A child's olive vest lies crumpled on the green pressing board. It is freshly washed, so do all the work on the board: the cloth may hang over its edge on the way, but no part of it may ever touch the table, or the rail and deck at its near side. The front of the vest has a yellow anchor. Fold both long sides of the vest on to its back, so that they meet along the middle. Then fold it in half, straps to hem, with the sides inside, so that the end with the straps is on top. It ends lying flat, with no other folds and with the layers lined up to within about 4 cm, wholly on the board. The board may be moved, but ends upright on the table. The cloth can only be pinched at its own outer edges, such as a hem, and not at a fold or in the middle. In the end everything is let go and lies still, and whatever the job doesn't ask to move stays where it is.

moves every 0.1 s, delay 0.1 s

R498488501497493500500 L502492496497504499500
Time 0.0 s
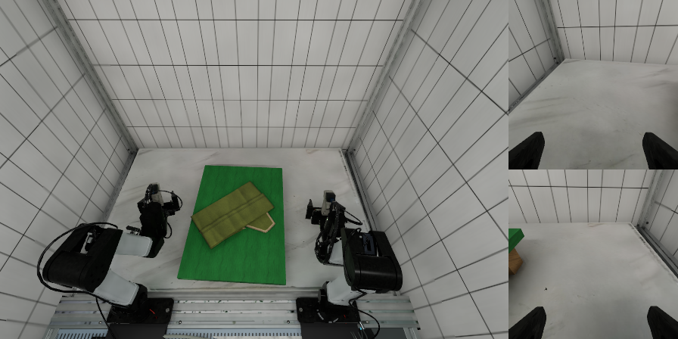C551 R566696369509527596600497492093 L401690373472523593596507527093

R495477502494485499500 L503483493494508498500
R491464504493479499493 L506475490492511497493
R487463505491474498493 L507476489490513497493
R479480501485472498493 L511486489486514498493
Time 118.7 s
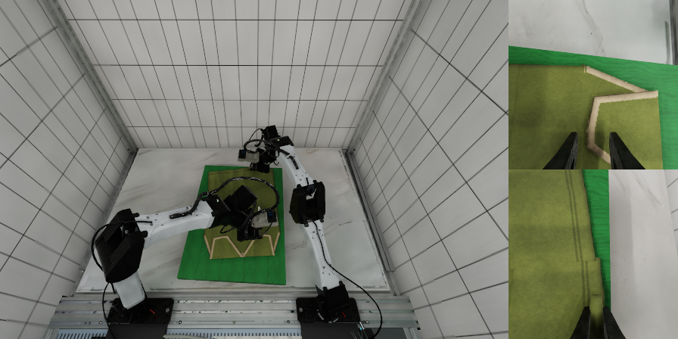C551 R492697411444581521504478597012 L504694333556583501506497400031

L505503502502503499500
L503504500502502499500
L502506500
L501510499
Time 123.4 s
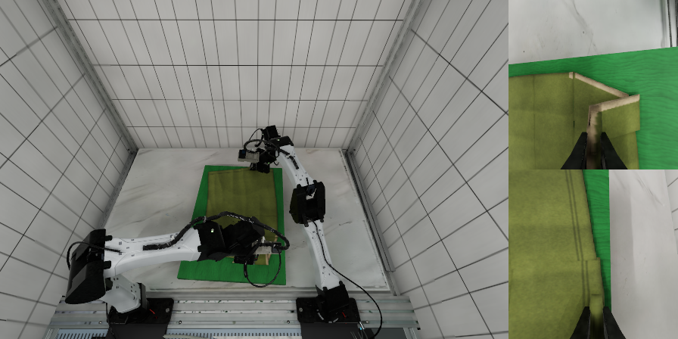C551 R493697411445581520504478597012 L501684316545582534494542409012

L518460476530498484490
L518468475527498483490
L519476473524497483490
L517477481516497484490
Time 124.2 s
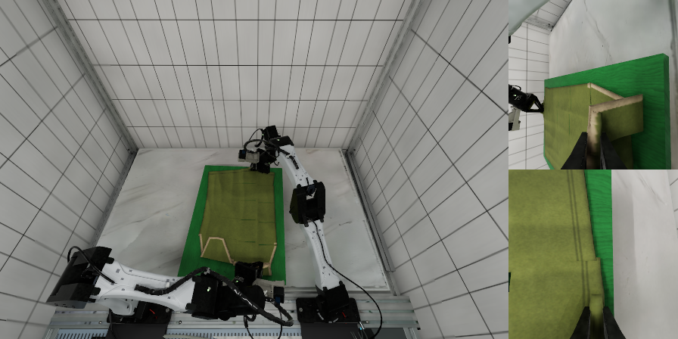C551 R493697411445581520504479598012 L504681302550555567498578438012

R499500503 L510504488495502494531
R499500502 L509502490493502495524
L513488492494501490500
L517479492494501486500
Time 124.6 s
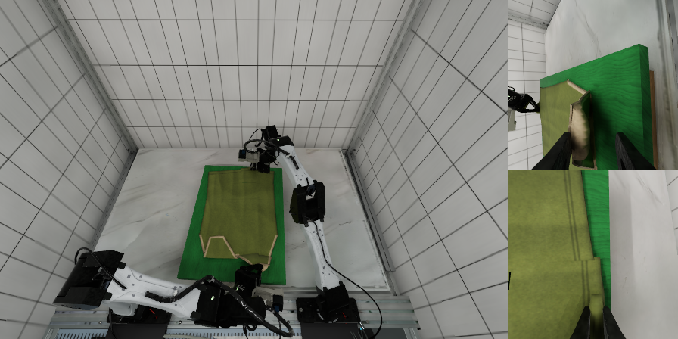C551 R493697411445581521504478597012 L502689300548557567492579439042

L518477493495501486500
L517477494496501486500
L509468488497500487500
L500461482498500489500
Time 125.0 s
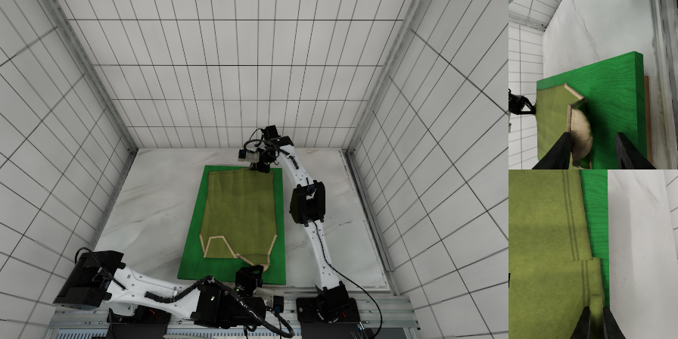C551 R493697412445581521504477597012 L503688298550557565495577436043

L488465494491499492500
L476477512486498497500
L467492528481497500500
L463503533478498503500
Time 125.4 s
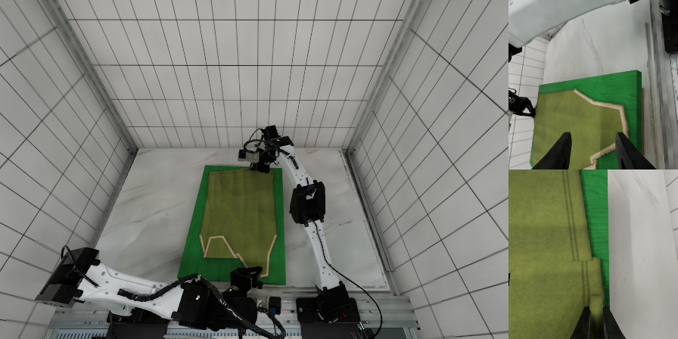C551 R493697412445581521504477597012 L502676296558557559503570429043

L471512520483501505500
L471520515484503506500
L469524516484504506500
L466523519484504505500
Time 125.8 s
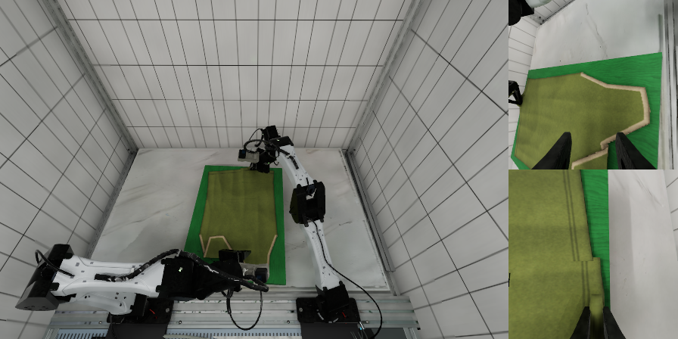C551 R492697411444580521504478597012 L492677306557567548507554416043

L465519523485503503500
L468518520485505502500
L470521518485506503500
L470522517484507503496
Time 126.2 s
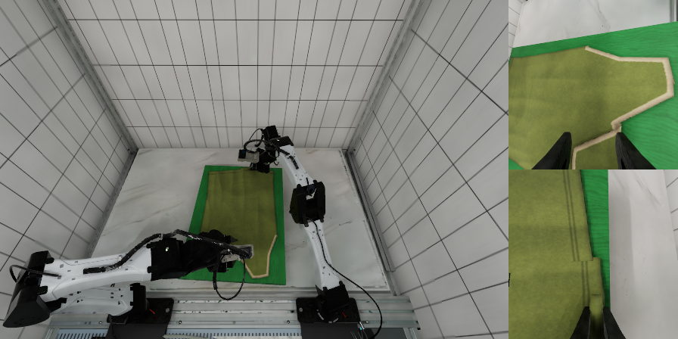C551 R492697411444580521504478597012 L482679316555572542511543411043

L470523516483508502500
L471522513483508501500
L474521509482509501500
L479520504482510501500
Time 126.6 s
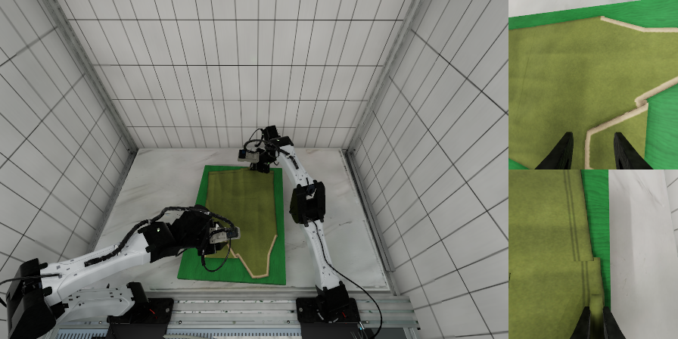C551 R492697411444580521504478597012 L471684327555578531513528405039

L483518502483509501500
L489510501486508499500
L493504501489508498500
L494503501490507498500
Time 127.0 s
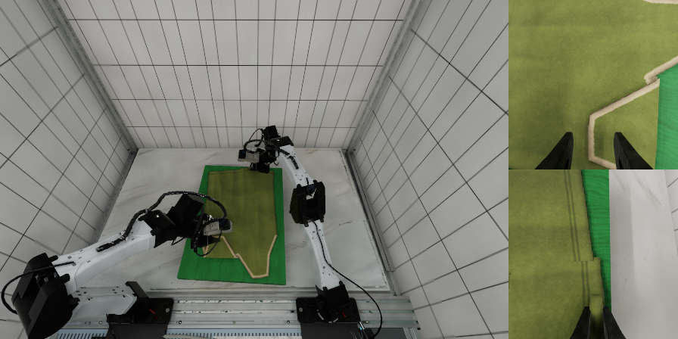C551 R492697411444581521504478597012 L466689330555582517511514402039

L494504500490506498500
L494504499491505498500
L495503499491504498500
L495503500491504499500
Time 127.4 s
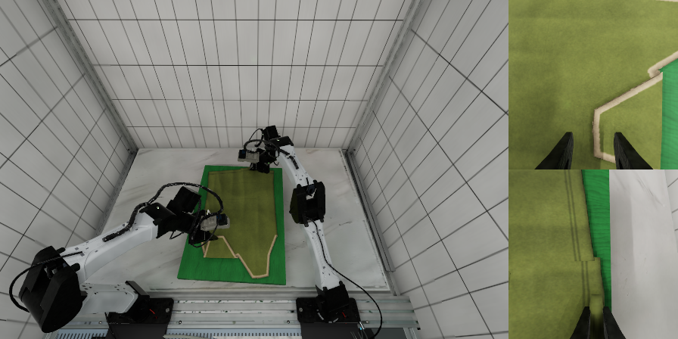C551 R493697411444581520504478597012 L464690332556582511509506401039

L495503501491504499500
L496502499493504499500
L497502496495504499500
L498501494496504499500
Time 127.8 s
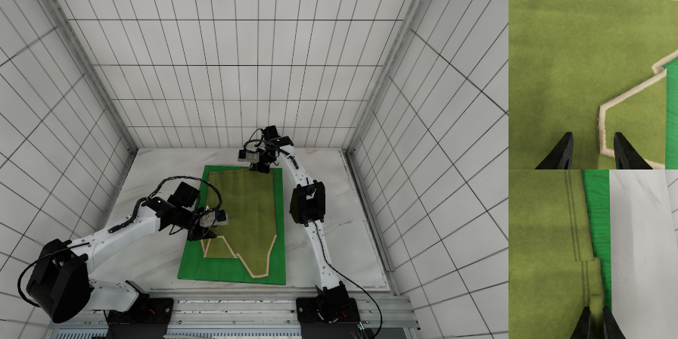C551 R493697411444581520504478597012 L463691333556583507509502400039

L499500495497503499500
L499500496497503499500
L499500497497502499500
L499501497498502499500
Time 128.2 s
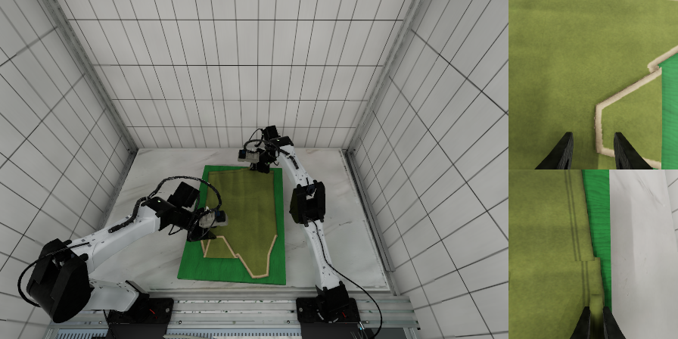C551 R493697411444581520504478597012 L462691332556582504507500400039

L499501498
L499501498
hold
hold
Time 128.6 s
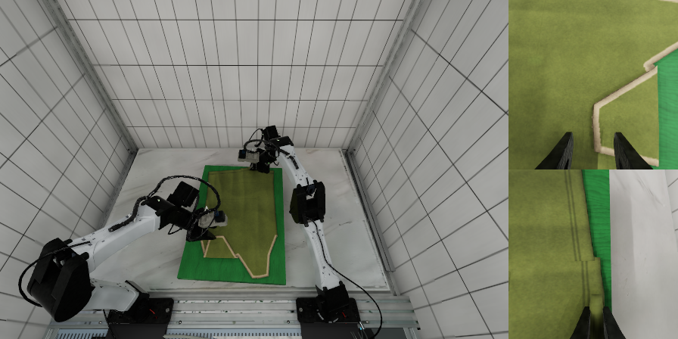C551 R493697411444581520504478598012 L462691332557582503506499400039

hold
hold
L503506500499500500492
L505510500499501500492
L507513500500502500495
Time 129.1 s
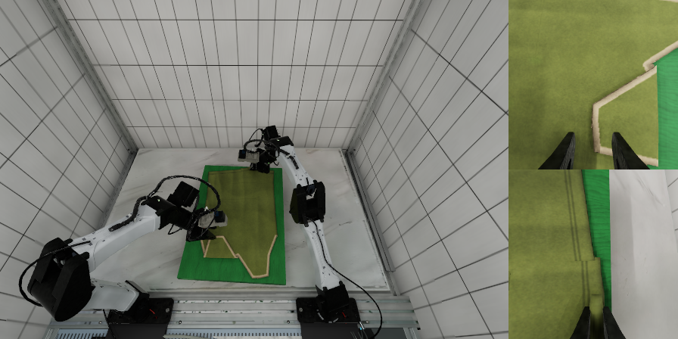C551 R493697411445581520504478597012 L462691332557582502506498400034

L507512500
L505511500
L504512498
L503513497
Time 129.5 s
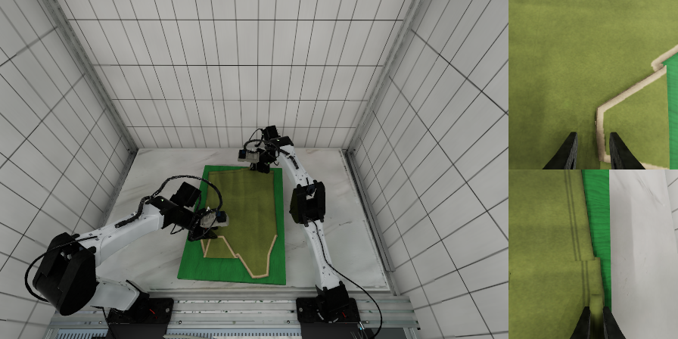C551 R493697411445581520504478597012 L463694333557582502506498400031

L503514497
L503511497
L503508497
L503505497
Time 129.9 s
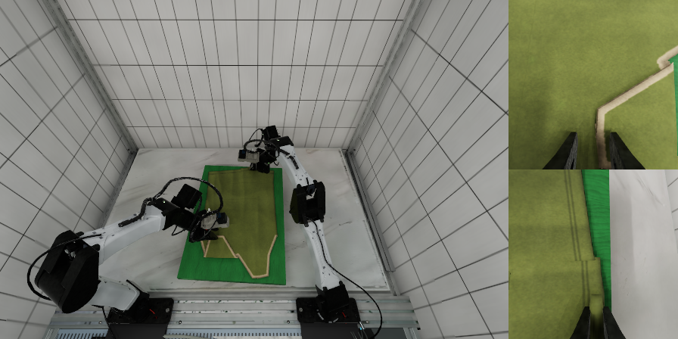C551 R493697411445581520504478597012 L463696333557582502506498400031

L502506496
L502506495
L502506495
L500505496499501501494
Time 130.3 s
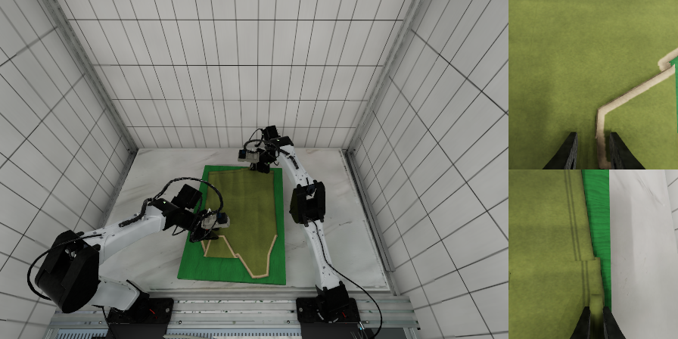C551 R493697411445581520504478597012 L464696333558581502504499400031

L498505497499500502494
L497505497
L497504498
L497504498
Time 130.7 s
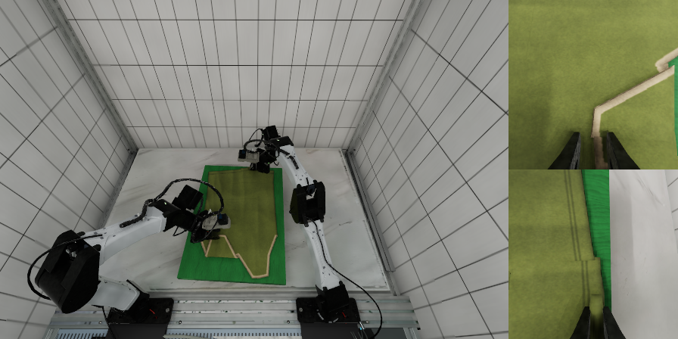C551 R493697411445581521504478597012 L465697333559581502504500400026

L497503499
L497503499499500502475
L497503499499500502475
L497503499499499502490
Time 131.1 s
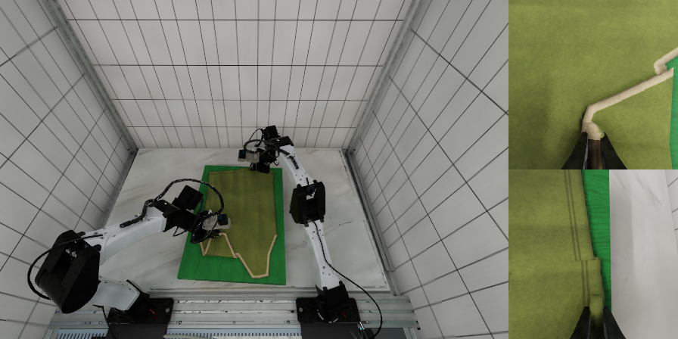C551 R493697411445581521504478597012 L465697333559581502504499400012

L497502500499499502490
L497502500500499502490
L498502499
L498502500
L498501499
L499501499
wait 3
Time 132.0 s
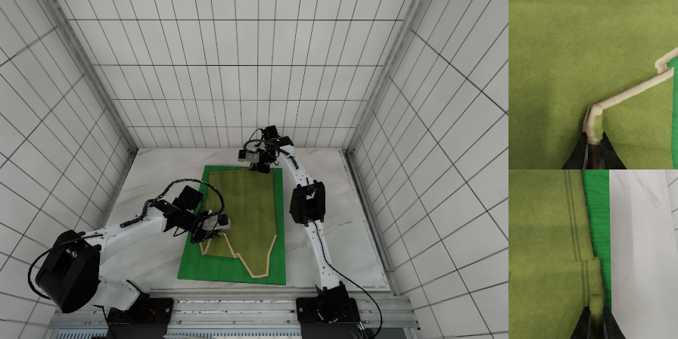C551 R493697411445581520504478597012 L465697333558581502504499400012

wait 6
L499486497502503500490
L499471496505506500490
L500471497506506499490
L505459495513506496490
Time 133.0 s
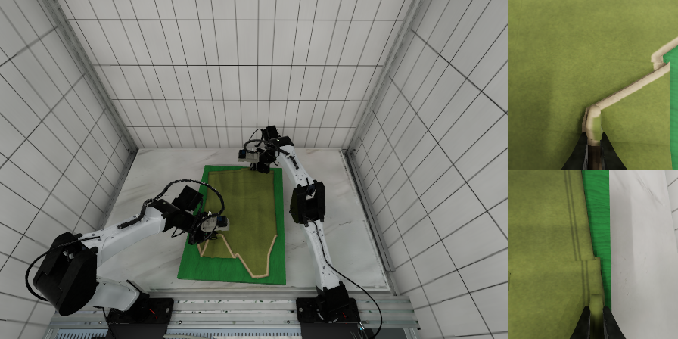C551 R493697411445581520504478597012 L461696330552586500503498400012

L510448494520505493490
L513450498519504491490
L512452494522503491490
L511458490522502492490
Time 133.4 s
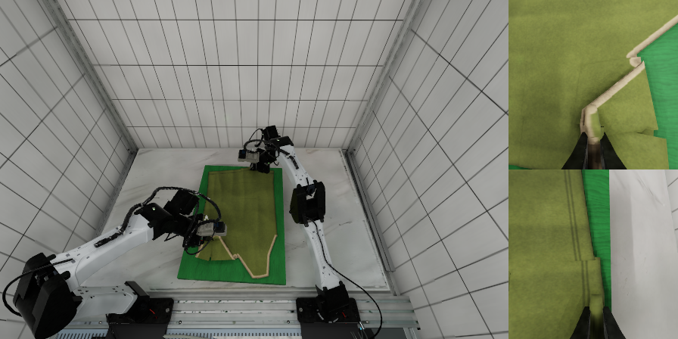C551 R493697411445581520504478597012 L461687326551585510499512401012

L511460483525502492490
L511459482528501490490
L510464482529499490490
L511468482529498489490
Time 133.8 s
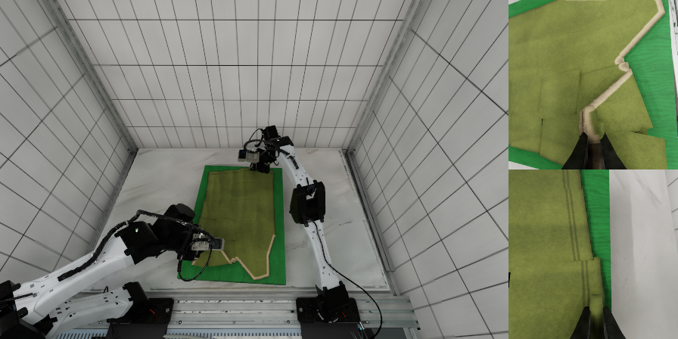C551 R493697411445581520504478597012 L461681317551582525493534406012

L512474480528497488490
L512478479528496488490
L510487476525495487490
R500499504 L509493475521494487490
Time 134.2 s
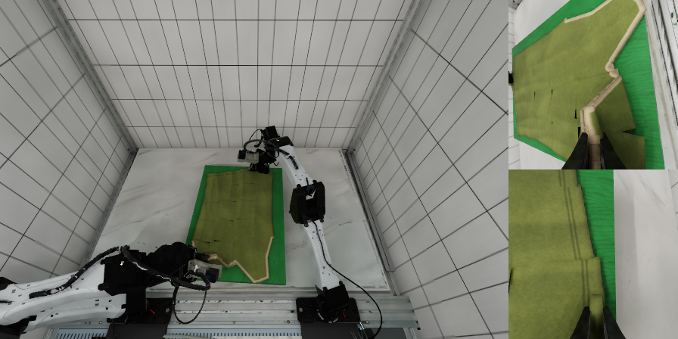C551 R492697410444581519503479598012 L462680303555570545485561423012

R500499503 L507490490514492486490
R500499503 L509492493511490484490
R500499502 L511497490509491483490
L513497487505495484490
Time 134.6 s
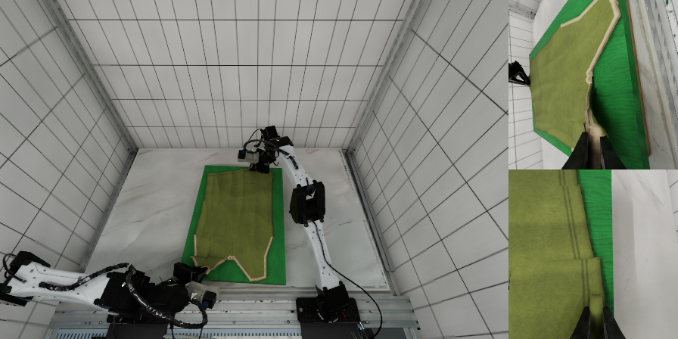C551 R492697411444581520504478598012 L460685298554562557486573433012

R500500501500500500531 L514490493501494484532
R500500500500500500531 L515479500497493482532
R500500500499500501524 L517478499495495482524
R499503497 L517481496494498485500
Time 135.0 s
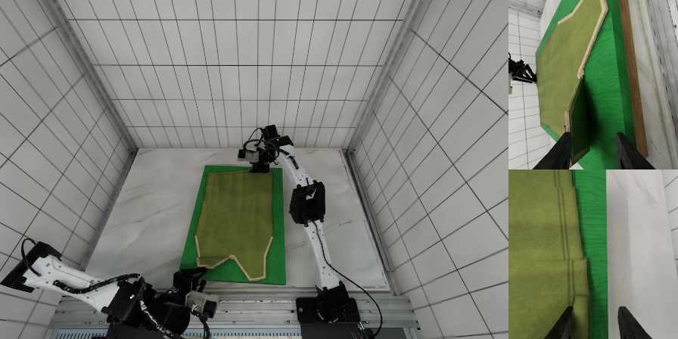C551 R492696412445581522504476597041 L459688297552557564488579439042

R498503497 L517482495494499486500
R497503497 L516483495494500487500
R498503498 L514485495495500489500
R506488496501499501500 L504479488496501492500
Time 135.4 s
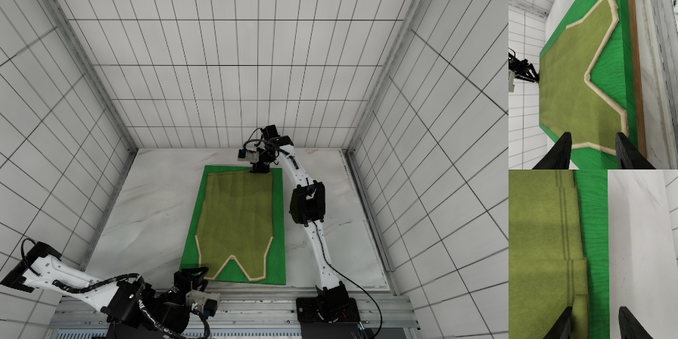C551 R493696411445581521504477597041 L462686296556554563495577437042

R514474493503499501500 L494475481497501496500
R513472488499506499500 L488481493495494499500
R511469486496513497500 L483492512494484502500
R506469486495519496500 L481503529492477505500
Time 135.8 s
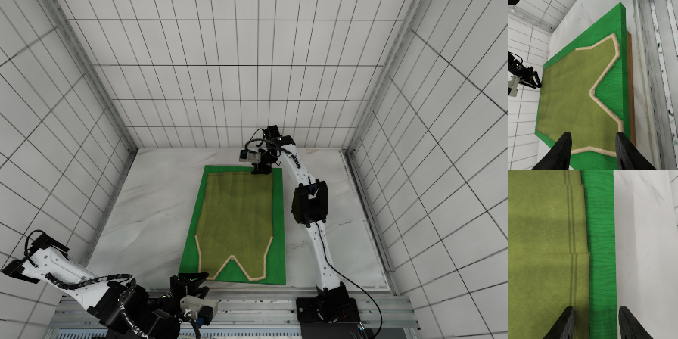C551 R496694408447582520508481598041 L463676291561553559504572430042

R506472485492523495500 L482507531491477505500
R503478481490524495500 L485507529489478503500
R501480479489525495500 L487507526488480502500
R502483477488525496495 L488507526487480501500
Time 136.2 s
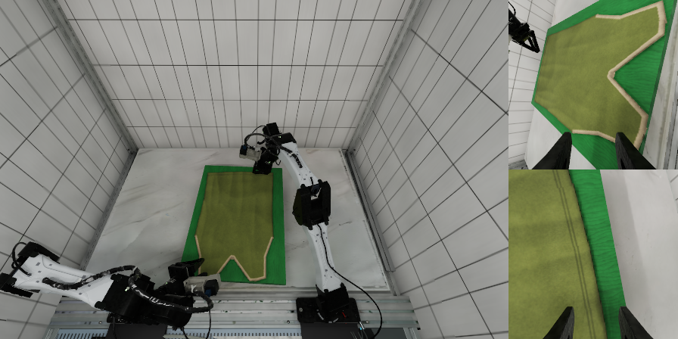C551 R497690404456587521528491596041 L459677303543560568523565428042

R504484475488526496495 L489508527486481500500
R505485473488526497495 L489510530486481499500
R505485471488526498500 L490512532486482498500
R504485469489525499500 L493512534486482495500
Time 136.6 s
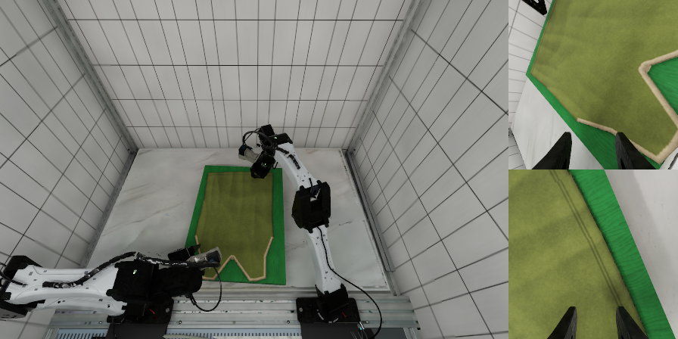C551 R497690397464592517547502588036 L455678313528566570541557429042

R503485469489525500500 L496512535487483494500
R502485478494518501500 L501509522490491495500
R501485479494518502500 L502509523491491494500
R501487477494519502500 L500509527491490493500
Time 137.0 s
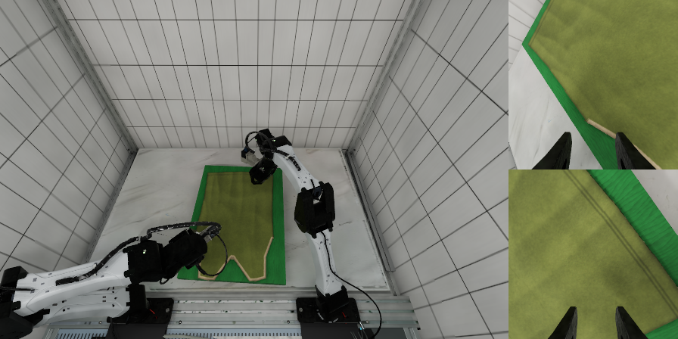C551 R499690387468594510566514574036 L452681325517572567560546435042

R500487481496515502500 L500508524493491495500
R498486480496516503495 L500509527493490493500
R497485479495517505495 L500510530492488492500
R498487482497514504500 L500508525493490493500
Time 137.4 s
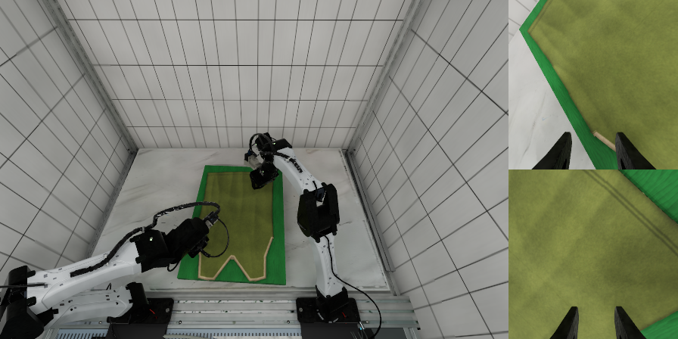C551 R499690381470595506576520562033 L450683333512575565571539441042

R496486481496515506500 L501508527494488491500
R495486480496517507500 L501509527493486490500
R495488477494519509500 L499510533493482488500
R494488477493520510500 L497511533493480487500
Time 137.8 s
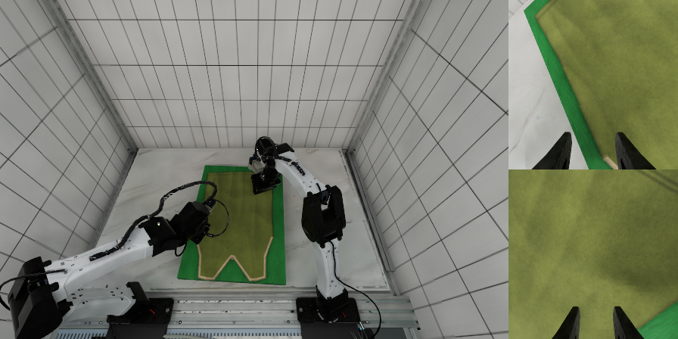C551 R501691373469595502585528544031 L448686345506579562584529455042

R493488481494521512500 L499511528494480486495
R493489484495520512500 L499510525494480486495
R493489490498515510500 L501508517496485489500
R494490494499514510494 L500508514496486490500
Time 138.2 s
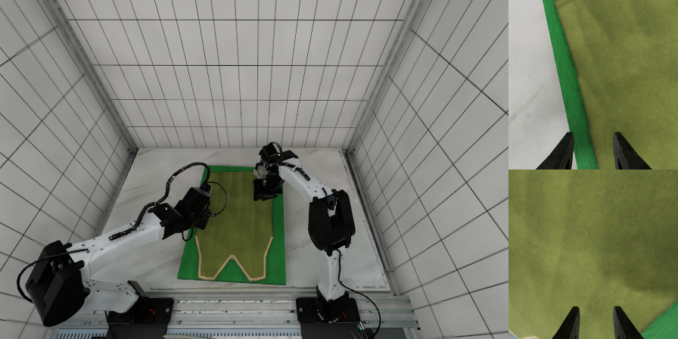C551 R501691366463593499590536525031 L446688353503580560594518471038

R494491496500513510494 L500508511496488491500
R496492494499512509500 L499508513496488492500
R496490497501509508500 L499508510497490494500
R495489499502508508500 L499508507497491494500
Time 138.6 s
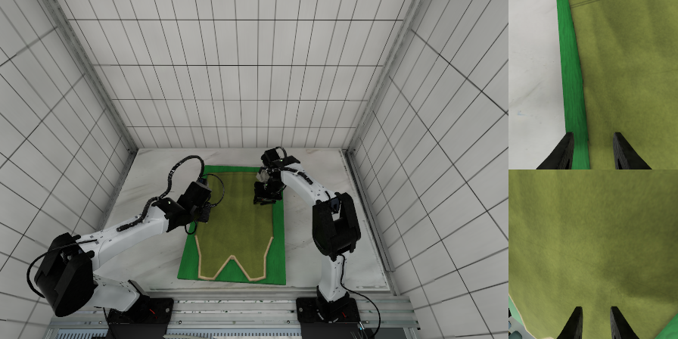C551 R500692363458591498590542512026 L446689357502581559598509484038

R496490499503508508500 L498508506497492494500
R497492498502508508500 L498508508497491494500
R498492498502509508500 L498508508497491494500
R498491500503508508500 L499508508497492495500
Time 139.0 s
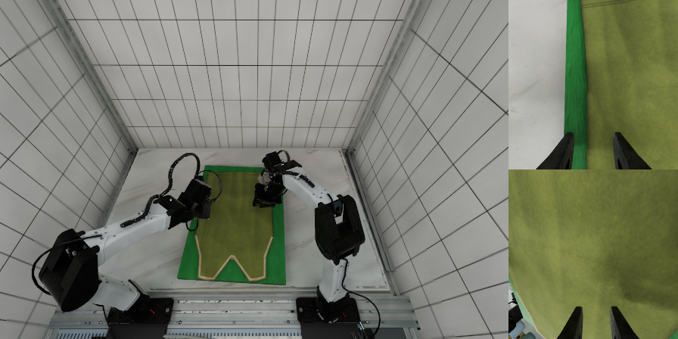C551 R499693361453588499588547503026 L446690360501581558600503494038

R499490502504506506500 L499507504498494497500
R498488504505504505500 L499506502498497498500
R498488505505502504500 L499506500
R499489504505501503500 L499506499
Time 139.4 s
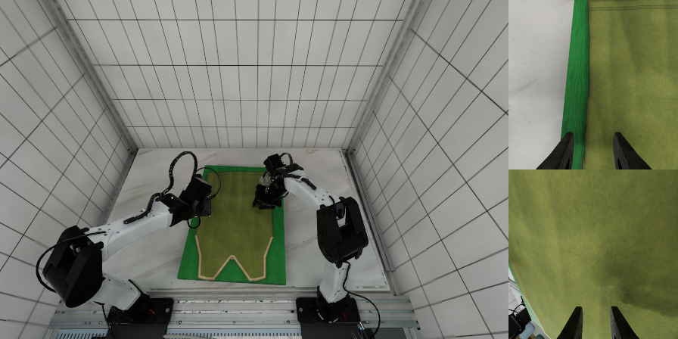C551 R498693360450587501587550498026 L446690361500581559600499501038

R500490503505500503500 L499506499
R500490503505500503500 L498507499497501501500
R500491502504500502500 L498507499497501501500
R500494502503500501500 L499505499
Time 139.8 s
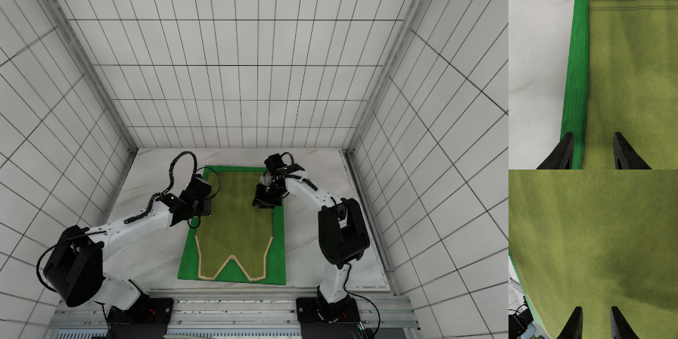C551 R498691361449586504586551499026 L445691362500582558600499501038

R500498501 L500503498
hold
hold
hold
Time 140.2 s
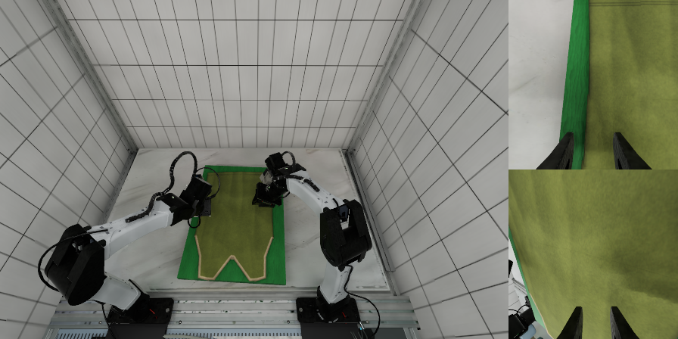C551 R498690361448585505585552499026 L446692362501582557600499501038

R497508499496498503482 L497506498499503501493
R493513498493496506482 L495510498500504501493
R491517498491495508491 L494514498500505501500
R491520498491495506500 L494513498500504500500
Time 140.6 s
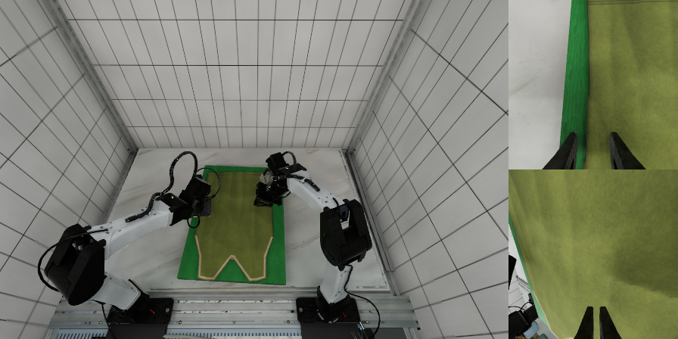C551 R497691361444583501583556499007 L445694361501583556600500498031

R492519499493495505493 L497510499501503500500
R493514500495495505494 L500508500
R494513501495495505500 L500509499
R495514501495495504500 L500511499
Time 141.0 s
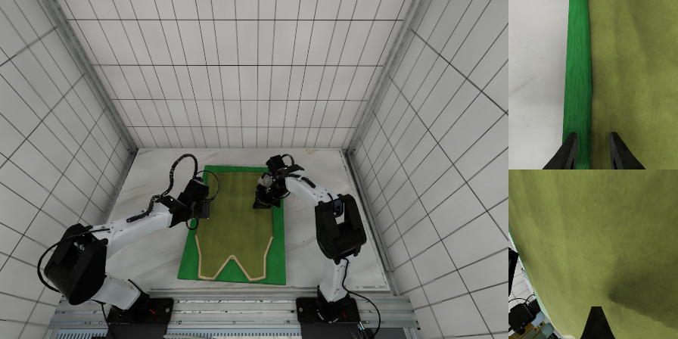C551 R496695360441581495581559498000 L444696361502583556600500496031

R494515501495495504500 L500511499
R494513502495495504500 L500512499
R495509502496496504500 L499511498
R497508502497497502500 L499509497
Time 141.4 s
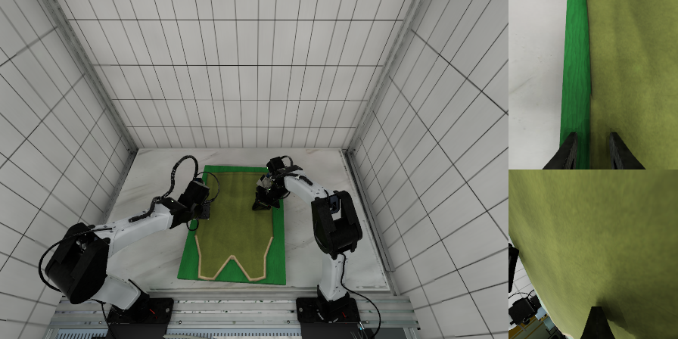C551 R495697360438578490578562498000 L444697362503582557600500496031

R497508500497498501500 L499508497
R497508500497498500500 L499508497
R497508500497498500500 L499509497
R497508500497499500500 L499509497
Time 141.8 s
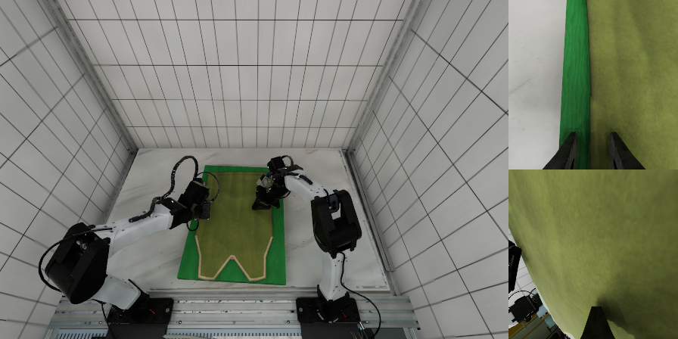C551 R495697360437577490577563499000 L444697362503582557600500496031

R498508499 L499508497499500500494
R499508499 L499508496498500500494
R501508500 L498508495
R501507499 L497508495497500501500
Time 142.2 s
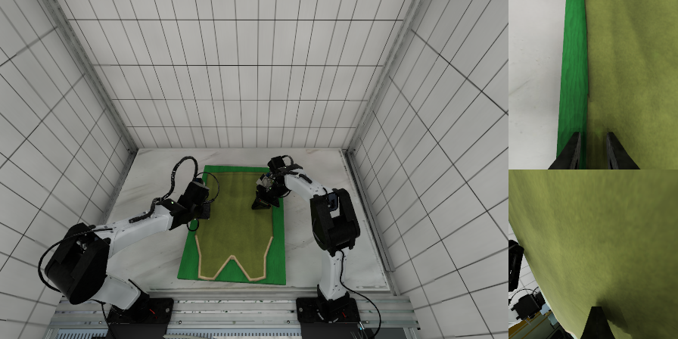C551 R495698361435575488576565498000 L445697362504581559600498496025

R502507499499500497500 L497508495497500501500
R502507499499500497500 L497508495497500501500
R502507499 L497508495497500501475
R501507498 L497507495497500501475
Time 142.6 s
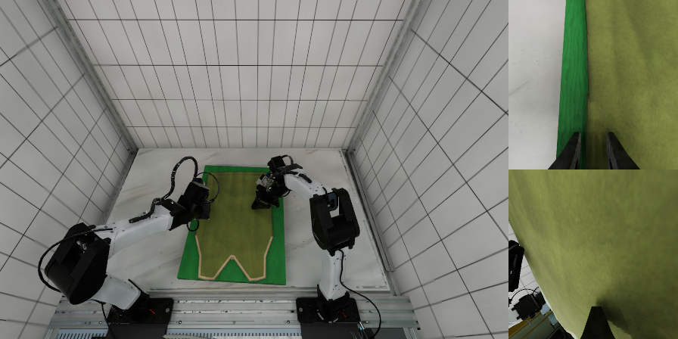C551 R495698361435575488576565498000 L444697363504580559600498496019

R502507498 L497508494496500502489
R502506498499500497500 L498507493496501501490
R502506498499500497500 L498507493496501501490
R502506498499500497500 L498507493496501501490
R502506498499500497500 L498507494496501501490
R502506498499500497500 L499506494497501501490
R503506498499500497500 L499506495497501501490
R502506498499500497500 L499506495497501501490
R502506498499500497500 L499506495497501501490
R502506498499500497500 L499506495497501501490
R503506497499500497500 L499506495497501501490
R502506498499500497500 L499506495497501501490
R502506498499500497500 L499506495497501501490
R502506498499500497500 L499506495497501501490
R503506498499500497500 L499506495497501501490
R502506497499500497500 L499506495497501501490
R502506497499500497500 L500497495497501501490
R503506498499500497500 L501489495497501501490
R503506498499500497500 L501480495497501501490
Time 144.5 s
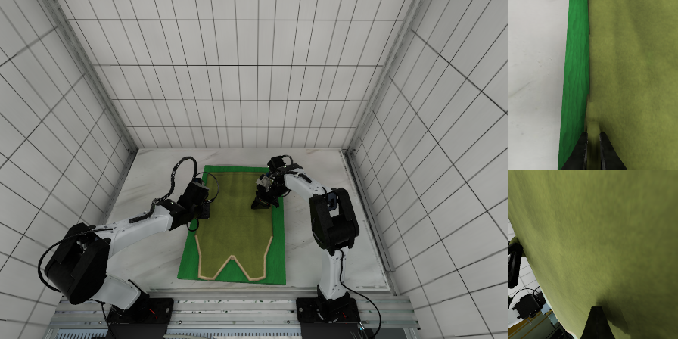C551 R494698361435575488575566498000 L444697363503580560600499496012

R503506497499500497500 L502472495
R503506497499500497500 L508460498500500502490
R503506497499500497500 L515448501503499503490
R503506496499500497500 L517447506506499502490
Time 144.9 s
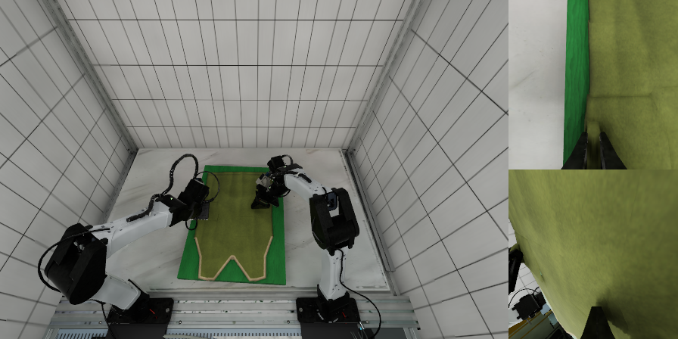C551 R494698362434575489575566499000 L444694359500586551600504495012

R503506496499500497500 L524445509508499504490
R503506496499500497500 L527450507507499507490
R503506496498500497500 L525456507507498507490
R503506496498500497500 L531460506508498508490
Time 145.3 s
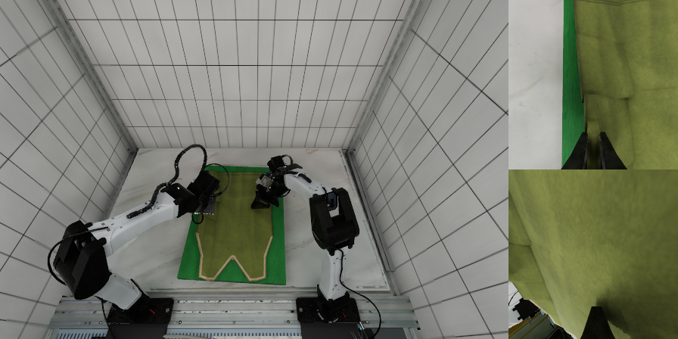C551 R494698362434575488575566499000 L452682360494585553599512493012

R503506496499500497500 L534466503507498510490
R503506497499500497500 L530470504508497509490
R503506496499500497500 L533479503508497511490
R503506496498500497500 L531485502508496514490
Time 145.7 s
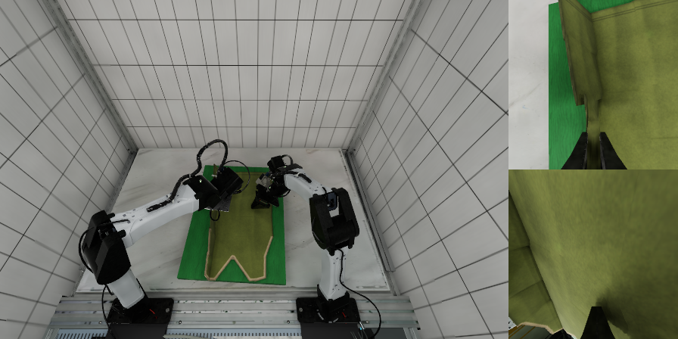C551 R494698362434575489575566499000 L463679360486584553597522491012

R503506496498500497500 L526485504508496513490
R503506497499500497500 L524493504509496513490
R503506498499501497500 L522496505511496512490
R503506498499501497500 L521496506510497509490
